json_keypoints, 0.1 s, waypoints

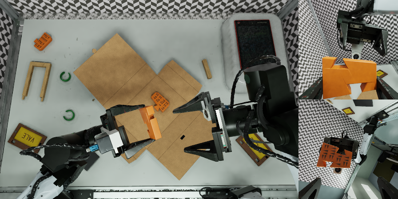R 207 -74 370, -12 92 -38, -86 -29 -43, 90. L 226 11 346, 26 -94 21, -91 -31 -27, 76. Camera 155 7 851, 25 -1 -97, -1 -100 1
{"right": {"points": [220.7, -184.4, 415.2, 253.7, -58.5, 393.3, 159.5, -90.0, 346.3]}, "left": {"points": [194.6, 124.3, 321.3, 182.0, -3.8, 333.1, 269.5, 26.1, 359.3]}}

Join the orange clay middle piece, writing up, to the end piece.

{"right": {"points": [216.7, -185.6, 421.8, 247.7, -57.9, 408.8, 156.8, -88.9, 354.6]}, "left": {"points": [188.3, 114.2, 314.5, 172.6, -9.9, 333.7, 242.7, 12.5, 366.6]}}
